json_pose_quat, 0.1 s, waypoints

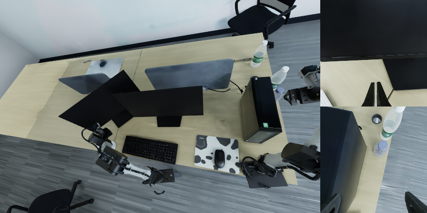R 274 -480 302, 47 0 -88, -1 -100 -1, 94. L 376 705 124, 80 39 -46, 42 -91 -2, 4. Camera -5 0 973, 48 23 -85, -8 -95 -30
{"right": {"position": [0.274, -0.480, 0.302], "rotation": [0.001, -0.970, 0.008, -0.242], "gripper": 0.094}, "left": {"position": [0.376, 0.705, 0.124], "rotation": [0.122, -0.835, -0.180, -0.506], "gripper": 0.004}}

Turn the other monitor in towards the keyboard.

{"left": {"position": [0.391, 0.730, 0.131], "rotation": [0.151, -0.783, -0.197, -0.570], "gripper": 0.002}}
